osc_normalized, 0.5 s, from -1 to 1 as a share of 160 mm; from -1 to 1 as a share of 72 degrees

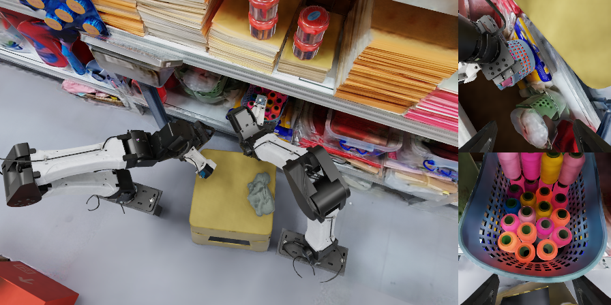R 360 -33 -218, 71 0 -70, 0 -100 1, 79. L 215 105 -126, 62 -39 -69, -48 51 -72, 80. Camera -91 -76 705, 32 11 -94, 29 -96 -1

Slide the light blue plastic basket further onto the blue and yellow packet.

[0.114, -0.023, -0.074, -0.016, -0.112, 0.004, -0.70, 0.003, -0.006, -0.001, 0.002, -0.001, 0.000, -0.69]
